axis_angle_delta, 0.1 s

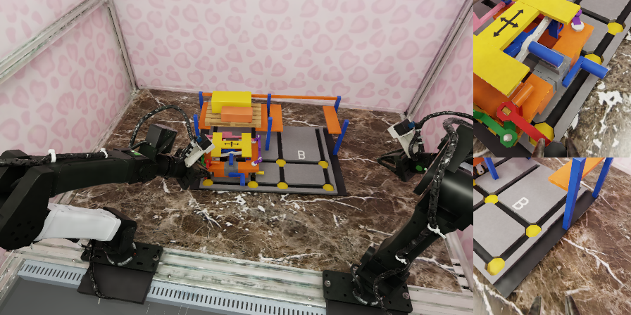R 329 -363 140, 56 59 -58, 72 -69 0, 19. L 243 140 95, 49 -58 -65, -76 -64 0, 17. Camera -278 -32 746, 67 10 -74, 15 -99 0

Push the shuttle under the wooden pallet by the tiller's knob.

right position: 0.0 0.0 0.0; rotation: 0.91 -0.35 0.21 0.1; gripper: 2.0
left position: 0.9 0.0 0.0; rotation: -0.40 -0.78 -0.49 0.9; gripper: 1.2
